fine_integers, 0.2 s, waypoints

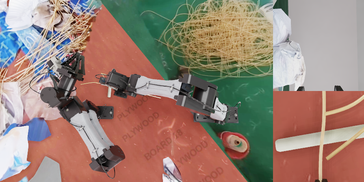R 130 187 35, 7 49 -87, 97 -22 -4, 4. L 220 295 265, 91 -41 8, -6 6 100, 32. Camera -5 -6 844, 15 11 -98, 2 -99 -11
13018,18659,3465,-21486,-16930,-5333,364,21989,29483,26531,12967,8607,8927,3174

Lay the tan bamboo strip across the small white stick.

12757,18809,2764,-21423,-16814,-5198,0,21988,29482,26544,12959,8611,8920,3166
